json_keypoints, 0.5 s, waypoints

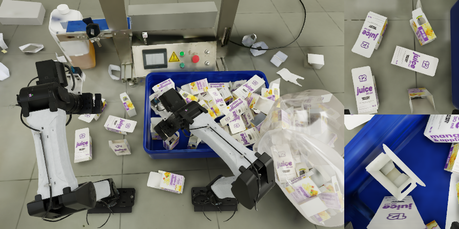R 258 -20 177, 30 27 -92, 71 -71 2, 95. L 273 265 309, 47 -1 -88, 2 -100 3, 95. Camera -87 -17 875, 49 -3 -87, -2 -100 2
{"right": {"points": [222.7, -52.1, 286.6, 218.0, 21.0, 175.6, 298.8, -60.2, 177.9]}, "left": {"points": [216.3, 266.8, 414.8, 274.2, 208.0, 310.6, 271.6, 322.6, 307.5]}}

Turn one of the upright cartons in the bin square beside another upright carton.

{"right": {"points": [219.3, -55.3, 254.3, 211.0, 19.3, 144.5, 293.2, -60.5, 143.8]}}
